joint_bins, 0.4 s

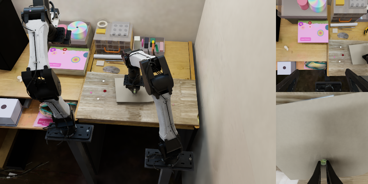R joints 27 122 88 -57 0 27, 305 12 29, -1 0 -100, 20 -98 0, 13. L joints 14 78 98 -84 6 12, 258 343 315, 44 11 -89, 22 -98 -1, 95. Camera -445 -221 1056, 58 17 -80, 28 -96 0

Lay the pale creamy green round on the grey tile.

128 128 128 128 129 128 0 128 128 128 128 128 128 255
